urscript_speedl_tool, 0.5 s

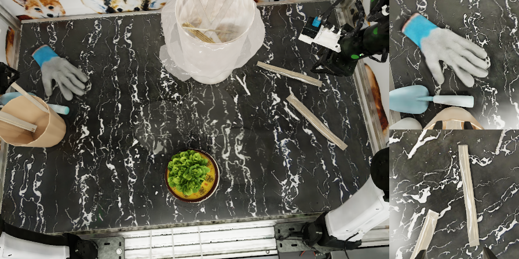R 311 574 323, -29 93 20, 42 -6 91, 45. L -442 539 271, 8 88 47, 99 0 -17, 19. Camera 746, -1 97 24, 100 1 0

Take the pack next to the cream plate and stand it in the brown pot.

speedl(in_tool([-0.015, 0.021, -0.003, -0.02, 0.01, -0.19]), a=5) # right
rq_move(131) # right
speedl(in_tool([-0.001, 0.000, 0.000, 0.00, 0.00, 0.00]), a=5) # left
rq_move(255) # left
